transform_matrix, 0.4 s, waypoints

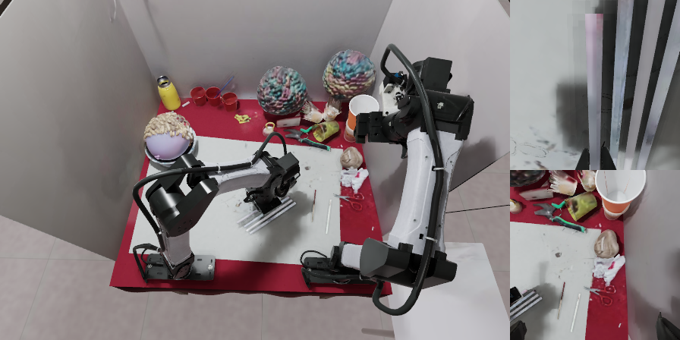R 270 -274 320, 48 0 -88, 1 -100 0, 92. L 185 -4 30, -3 4 -100, -82 -57 0, 7. Camera -129 0 877, 47 2 -89, 2 -100 -1
right matrix: 0.878 0.006 0.479 0.270 0.006 -1.000 0.001 -0.274 0.479 0.002 -0.878 0.320; gripper: 0.092
left matrix: 0.573 -0.819 -0.033 0.185 -0.818 -0.573 0.039 -0.004 -0.051 0.005 -0.999 0.030; gripper: 0.007

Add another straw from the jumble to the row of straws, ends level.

right matrix: 0.877 0.006 0.480 0.270 0.006 -1.000 0.001 -0.274 0.480 0.002 -0.877 0.320
left matrix: 0.584 -0.812 -0.001 0.192 -0.812 -0.584 0.009 -0.015 -0.008 -0.005 -1.000 0.040; gripper: 0.003
